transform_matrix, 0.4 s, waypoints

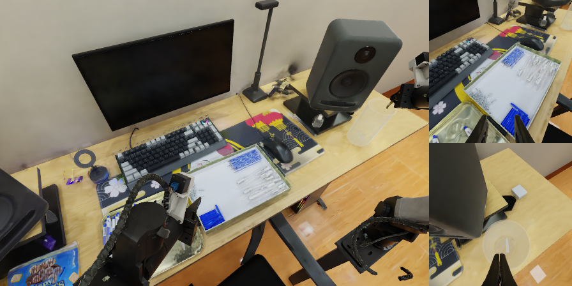R 252 -657 226, 66 -39 -65, -54 -84 -4, 3. L 273 19 169, 54 -73 -43, -80 -59 0, 31. Camera 53 77 644, 56 -30 -77, -48 -88 0
right matrix: 0.531 -0.537 0.656 0.252 -0.374 -0.843 -0.387 -0.657 0.760 -0.040 -0.648 0.226; gripper: 0.003
left matrix: 0.256 -0.805 0.536 0.273 -0.345 -0.594 -0.727 0.019 0.903 0.001 -0.430 0.169; gripper: 0.031

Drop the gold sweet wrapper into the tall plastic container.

right matrix: 0.500 -0.582 0.641 0.258 -0.354 -0.813 -0.462 -0.674 0.790 0.004 -0.613 0.228; gripper: 0.001
left matrix: 0.262 -0.806 0.531 0.273 -0.351 -0.592 -0.725 0.018 0.899 0.004 -0.438 0.168; gripper: 0.032
